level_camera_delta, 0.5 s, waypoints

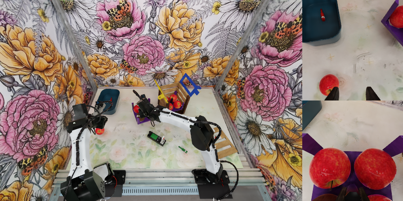R -42 744 537, -27 69 68, 93 1 36, 16. L -283 677 415, 17 75 64, 97 -1 -25, 36. Camera 879, 1 77 64, 100 -1 0

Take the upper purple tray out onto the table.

R503552502496503498493 L500500500500500500501
